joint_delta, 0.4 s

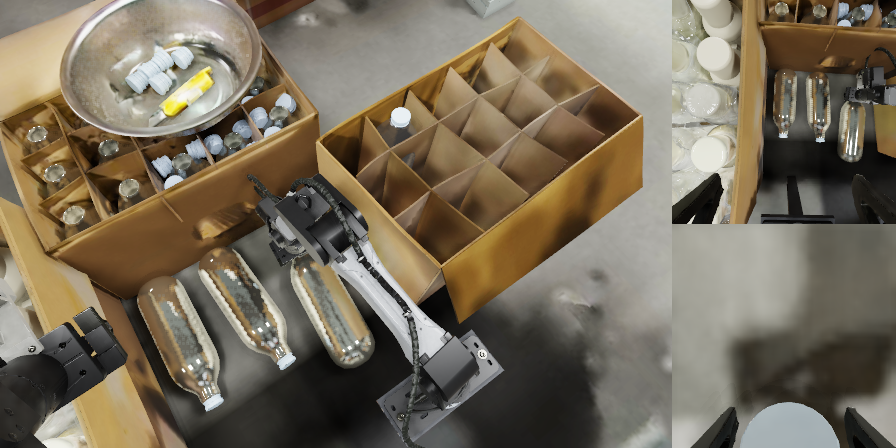R joints 6 169 98 -11 6 11, 446 -137 32, 14 -9 -99, -9 -99 8, 74. L joints 13 77 99 -84 7 10, 274 215 626, 48 -1 -87, 2 -100 2, 93. Camera 58 6 1127, 33 -22 -92, -56 -83 0

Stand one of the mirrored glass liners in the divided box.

R502499499503506499499
